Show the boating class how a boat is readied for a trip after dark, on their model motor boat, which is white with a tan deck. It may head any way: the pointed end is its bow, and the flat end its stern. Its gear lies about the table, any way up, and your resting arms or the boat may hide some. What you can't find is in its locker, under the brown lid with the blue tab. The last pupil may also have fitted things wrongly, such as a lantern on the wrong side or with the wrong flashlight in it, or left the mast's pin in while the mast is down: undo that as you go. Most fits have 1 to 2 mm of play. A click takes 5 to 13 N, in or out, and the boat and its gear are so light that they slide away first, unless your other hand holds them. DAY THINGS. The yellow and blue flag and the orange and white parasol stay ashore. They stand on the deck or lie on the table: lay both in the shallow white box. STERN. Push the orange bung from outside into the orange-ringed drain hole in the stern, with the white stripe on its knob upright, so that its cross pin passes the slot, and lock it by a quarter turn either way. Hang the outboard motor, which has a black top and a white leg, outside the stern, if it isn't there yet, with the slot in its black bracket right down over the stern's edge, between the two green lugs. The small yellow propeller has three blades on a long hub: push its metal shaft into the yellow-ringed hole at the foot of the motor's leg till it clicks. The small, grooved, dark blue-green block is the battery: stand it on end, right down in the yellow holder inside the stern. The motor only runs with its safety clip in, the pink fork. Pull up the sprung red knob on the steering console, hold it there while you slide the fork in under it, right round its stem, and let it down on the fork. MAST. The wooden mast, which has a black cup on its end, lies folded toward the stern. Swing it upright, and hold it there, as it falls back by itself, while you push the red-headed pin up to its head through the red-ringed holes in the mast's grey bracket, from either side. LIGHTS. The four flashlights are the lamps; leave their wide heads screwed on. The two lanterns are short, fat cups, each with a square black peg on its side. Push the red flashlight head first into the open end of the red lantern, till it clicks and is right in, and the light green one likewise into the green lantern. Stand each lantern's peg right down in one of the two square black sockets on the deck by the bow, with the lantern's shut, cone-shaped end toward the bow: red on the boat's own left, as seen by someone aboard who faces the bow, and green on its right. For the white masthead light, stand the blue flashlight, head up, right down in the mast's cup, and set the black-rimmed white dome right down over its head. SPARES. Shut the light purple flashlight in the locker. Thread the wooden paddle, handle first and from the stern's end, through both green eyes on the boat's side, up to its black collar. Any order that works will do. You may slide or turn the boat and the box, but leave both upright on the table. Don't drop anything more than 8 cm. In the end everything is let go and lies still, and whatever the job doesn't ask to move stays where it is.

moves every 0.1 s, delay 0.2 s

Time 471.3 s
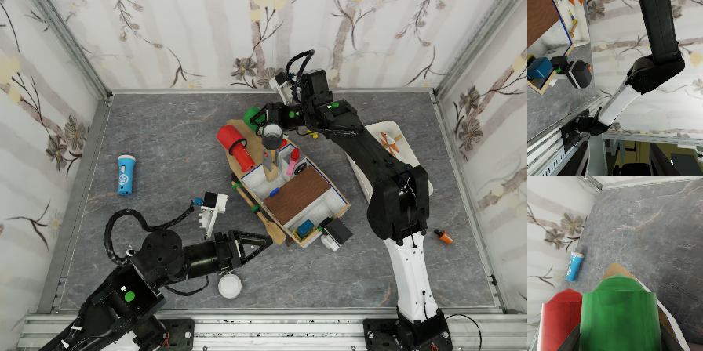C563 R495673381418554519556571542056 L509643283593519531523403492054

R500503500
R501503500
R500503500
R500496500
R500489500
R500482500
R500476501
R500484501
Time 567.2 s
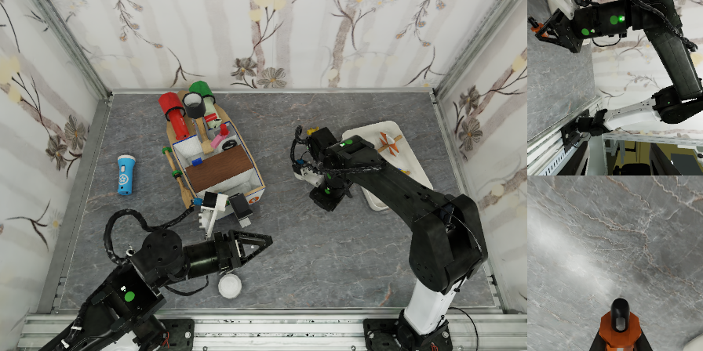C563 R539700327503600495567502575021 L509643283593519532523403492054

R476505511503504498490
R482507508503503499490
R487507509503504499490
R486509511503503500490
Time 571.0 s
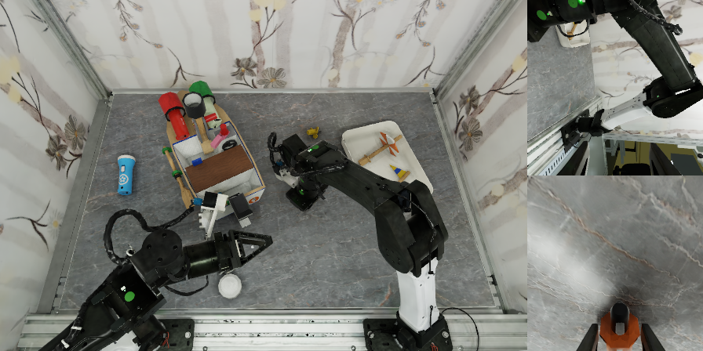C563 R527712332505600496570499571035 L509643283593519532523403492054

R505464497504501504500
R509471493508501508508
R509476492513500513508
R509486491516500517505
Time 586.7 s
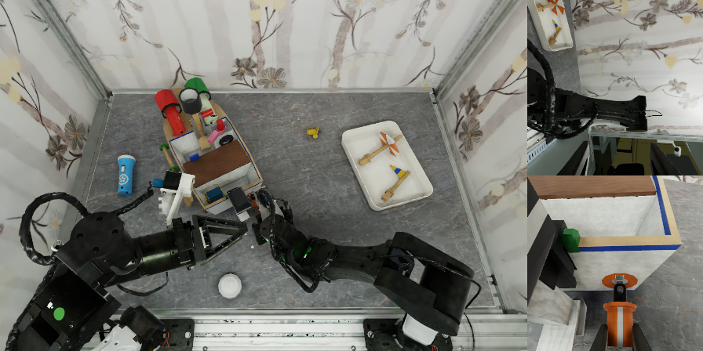C563 R495697327460554574589503546020 L499616281593518533522403491054

R497494501
R498496500
hold
hold
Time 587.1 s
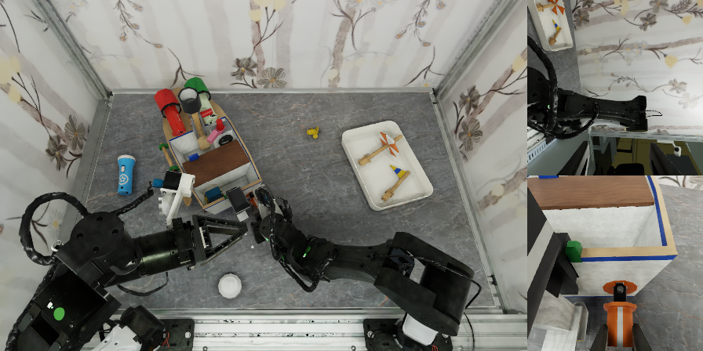C563 R494695328459552574589504546020 L499616281593518533522403491054

hold
R500501498499499500490
R500502496
R500502499
R499502502
R499502504
R497501505
R497501505
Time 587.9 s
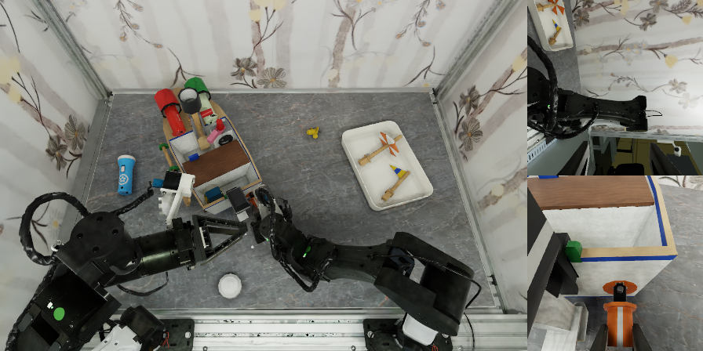C563 R494695328458552574588505546020 L499616281593518533522403491054

R497501504
R498501503
R499501502
R499501502
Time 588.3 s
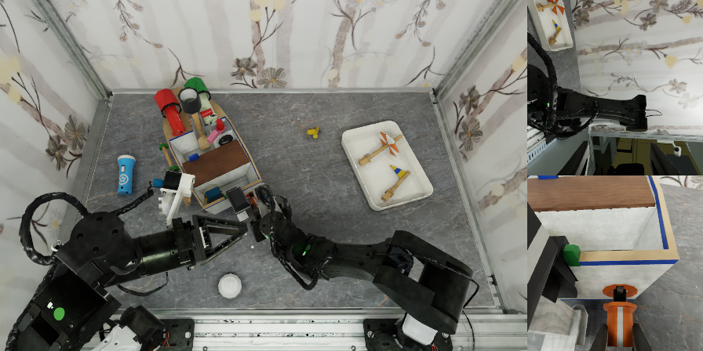C563 R493696329458552574588505547020 L499616281593518533522403491054

R499501502
hold
hold
hold
hold
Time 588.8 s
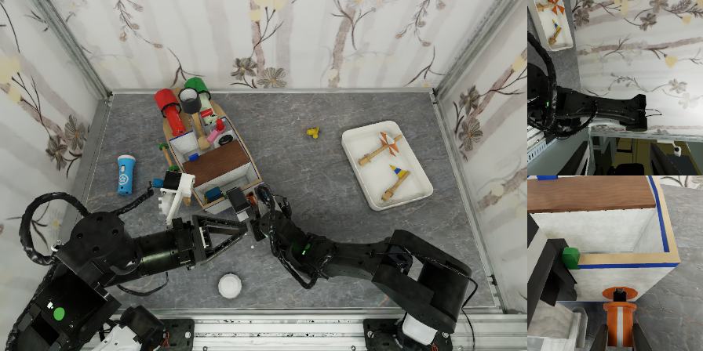C563 R493696329458552574588505547020 L499616281593518533522403491054

hold
R499501501
R498501503
R497501506
R496501506
R497501504
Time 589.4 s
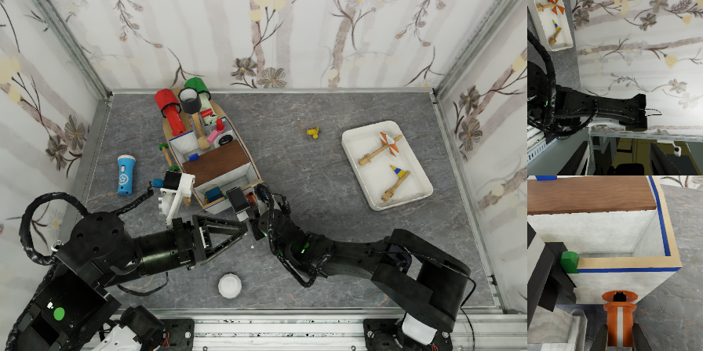C563 R492696330458553574588505547020 L499616281593518533522403491054

R499501501
hold
hold
hold
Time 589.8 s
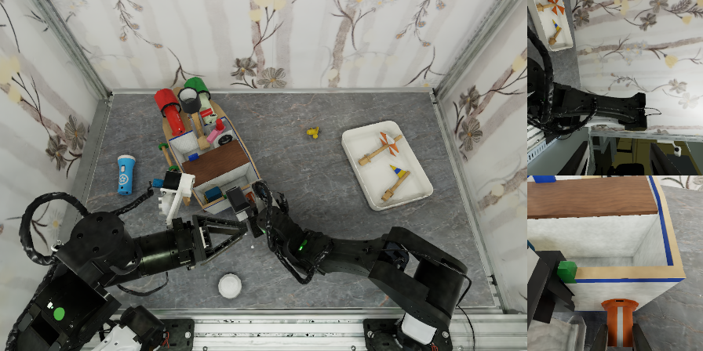C563 R492695332458553574588505547020 L499616281593518533522403491054

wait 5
R500501500496500507490
R499501501493500514490
R500501501490501520490
R500501499488501523490
R500501497487501525490
R501501496487501526490
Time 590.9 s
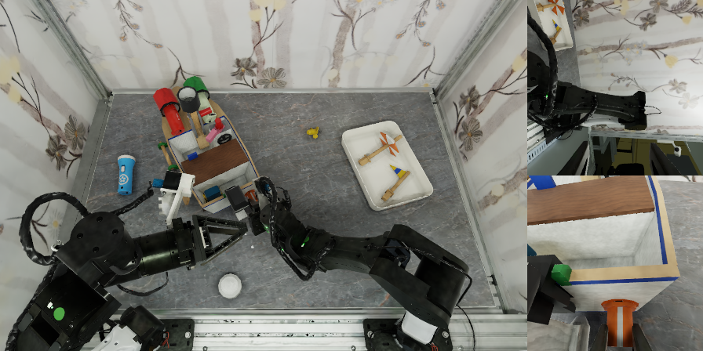C563 R491695332452553570587516547020 L499616281593518533522403491054

R501501496486500527490
R501501496486500527490
R501501496486501528490
R501500496486501527490
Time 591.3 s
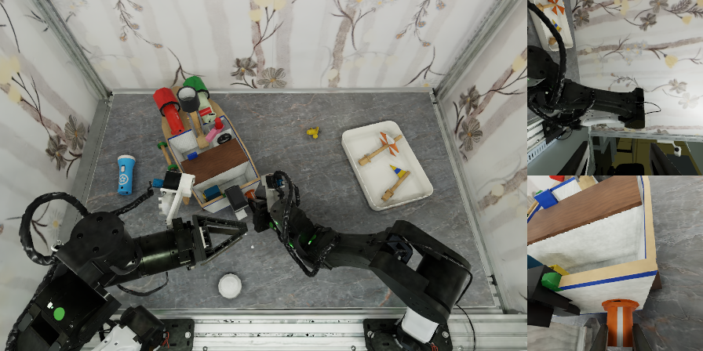C563 R491694333441549564581540544020 L499616281593518533522403491054

R501500496486501527490
R501500496485501527490
R502500496489501520490
R503500495493501513490
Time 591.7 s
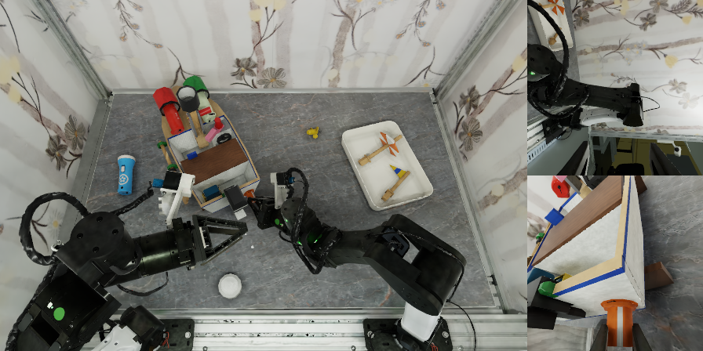C563 R492694333430541559568563537020 L499616281593518533522403491054

R504501495496501507490
R504502496497501504490
R505501496498501503490
R505502496499501503490
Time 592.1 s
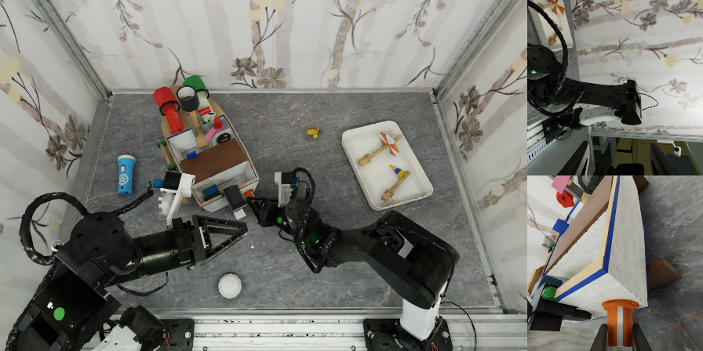C563 R492694334426536557560573532020 L499616281593518533522403491054

R505502496
R504501498
R503501499
R502501500
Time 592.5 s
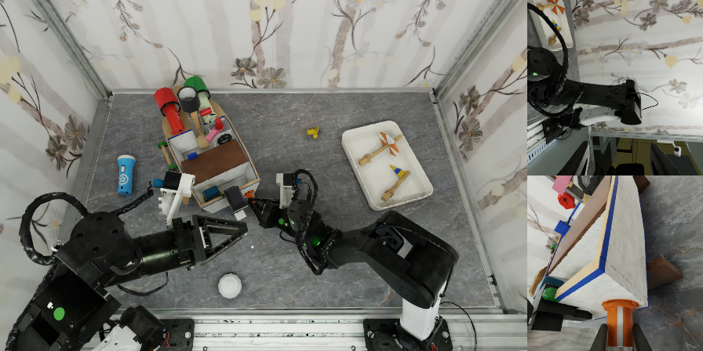C563 R492693333425535557558575531020 L499616281593518533522403491054

R501501500
hold
hold
hold
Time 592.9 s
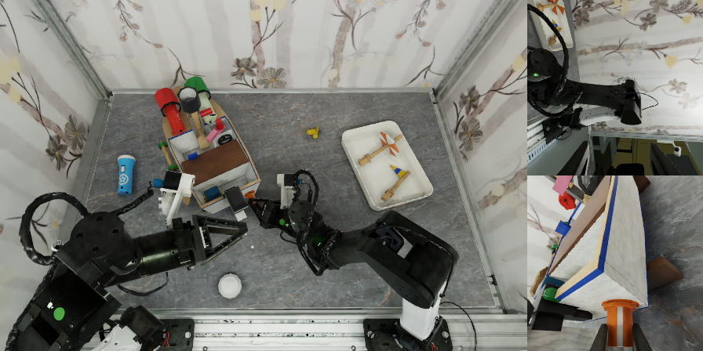C563 R492693332425534556558576531020 L499616281593518533522403491054

R501501500500501499518
R501501500500501499518
R501501500499501499516
R501506499498500497500
R502507498498500497500
R501507498498500497500
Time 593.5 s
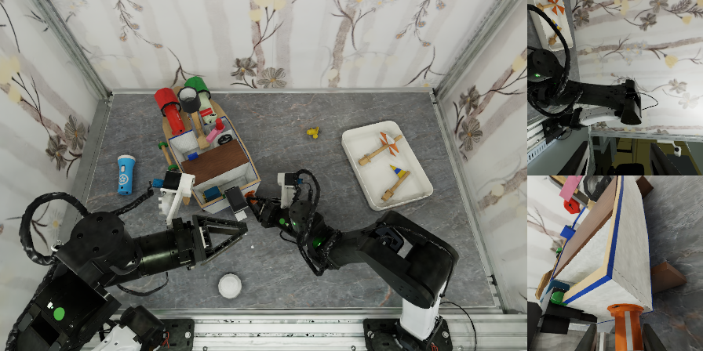C563 R492692333425532557556576532037 L499616281593518533522403491054

R501507497501500491500
R500506496504500485500
R500503498508500480500
R498499499512499478500
